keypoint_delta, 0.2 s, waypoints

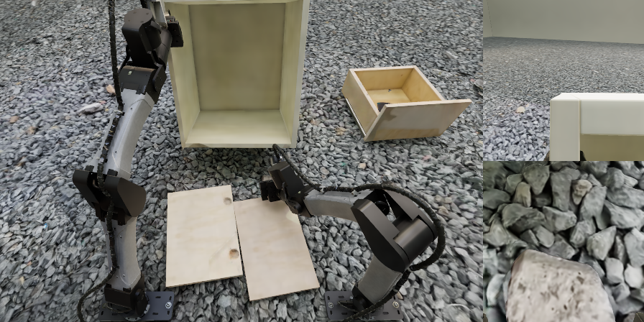R 105 801 454, -16 74 66, 98 1 22, 92. L -204 345 700, 0 -8 100, 100 -1 0, 13. Camera 828, -2 82 57, 100 2 0

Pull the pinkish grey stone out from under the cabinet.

R501513509493500496502502499 L500501501489502500514502500
